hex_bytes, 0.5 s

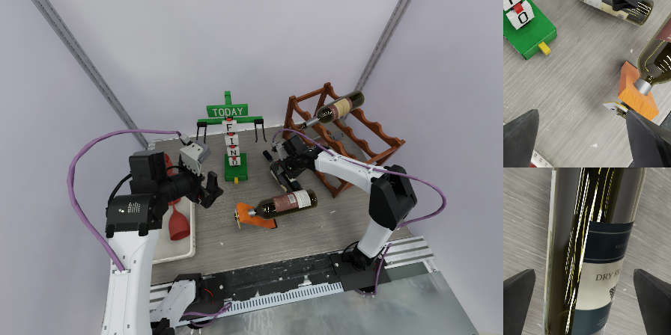R 157 746 434, -25 90 36, 78 -3 62, 87. L -123 501 267, 57 53 63, 77 -9 -63, 75. Camera 824, 0 84 54, 100 1 0

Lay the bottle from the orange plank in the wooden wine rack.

8437F56DB9588423A20004FC8EC84953964AAF628C
